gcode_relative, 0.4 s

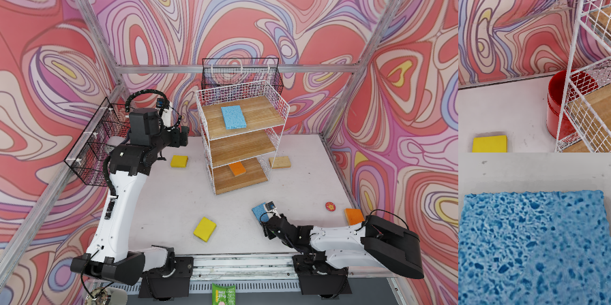R 181 -121 18, 65 29 -70, 41 -91 0, 67. L 361 243 427, 88 -15 -44, -17 -99 0, 90. Camera -132 57 884, 64 -1 -77, -1 -100 0

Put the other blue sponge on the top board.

T1 G91 G1 X-6.3 Y-7.9 Z23.4 A-2.2 B1.2 C0.2 S26.1
T2 G91 G1 X0.0 Y0.0 Z0.0 A0.0 B0.0 C0.0 S91.2
